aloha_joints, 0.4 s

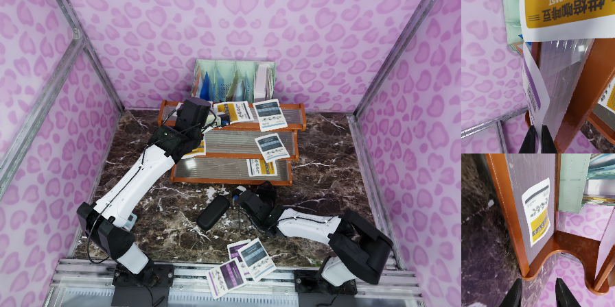R joints 55 90 40 -4 52 -44, 300 -113 95, 85 -16 -51, 50 -7 86, 34. L joints -33 95 101 -43 -36 66, 434 152 337, 84 16 -51, -51 -8 -86, 5. Camera -97 1 973, 52 2 -85, 4 -100 -1
[-0.574, 1.661, 1.758, -0.751, -0.629, 1.159, 0.06, 0.954, 1.571, 0.704, -0.073, 0.902, -0.769, 0.38]

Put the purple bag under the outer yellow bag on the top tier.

[-0.571, 1.667, 1.753, -0.738, -0.615, 1.163, 0.00, 0.954, 1.571, 0.704, -0.073, 0.902, -0.769, 0.38]
